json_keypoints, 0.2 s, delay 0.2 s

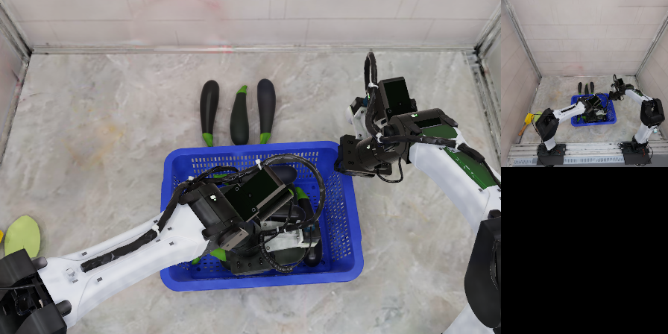R 377 -173 100, 19 37 -91, -4 93 37, 13. L 199 -18 115, 0 -34 -94, 100 6 -2, 39. Camera 0 7 883, 43 0 -90, -1 -100 0
{"right": {"points": [354.3, -217.6, 209.3, 377.5, -188.4, 94.0, 376.2, -157.7, 106.3]}, "left": {"points": [199.6, 23.3, 227.3, 228.9, -16.3, 114.0, 170.0, -19.8, 115.3]}}

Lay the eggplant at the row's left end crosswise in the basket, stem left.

{"right": {"points": [354.4, -217.6, 209.3, 377.5, -185.6, 95.2, 376.4, -160.7, 105.1]}, "left": {"points": [201.3, 19.8, 235.8, 229.9, -27.0, 125.9, 177.2, -29.6, 125.9]}}
